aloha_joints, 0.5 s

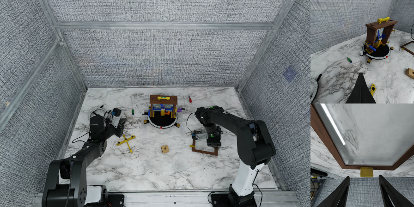R joints 18 108 72 -70 22 -56, 277 -280 54, -13 -43 -89, 97 -23 -3, 62. L joints 2 79 29 23 34 16, 367 221 141, 76 -54 -36, -58 -82 -1, 0. Camera -119 60 885, 63 0 -78, -1 -100 0
[0.038, 1.375, 0.514, 0.405, 0.597, 0.277, 0.00, 0.310, 1.880, 1.258, -1.222, 0.379, -0.986, 0.66]

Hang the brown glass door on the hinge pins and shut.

[0.038, 1.375, 0.514, 0.405, 0.597, 0.277, 0.00, 0.300, 1.891, 1.222, -1.149, 0.387, -0.985, 0.65]
